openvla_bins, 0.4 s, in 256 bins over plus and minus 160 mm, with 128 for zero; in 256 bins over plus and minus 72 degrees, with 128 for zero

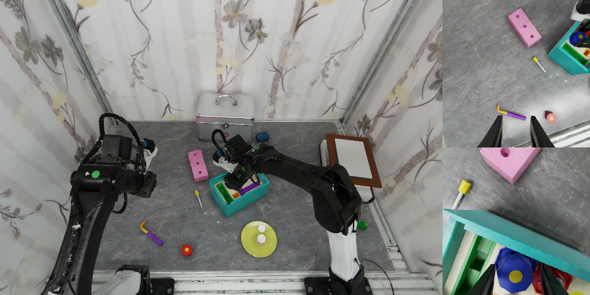R 44 127 922, -27 43 86, 59 -64 50, 51. L -212 102 712, 17 16 97, 95 25 -21, 31. Camera 881, 0 -63 -78

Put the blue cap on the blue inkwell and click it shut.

128 128 128 128 128 128 138 128 128 128 128 128 128 80
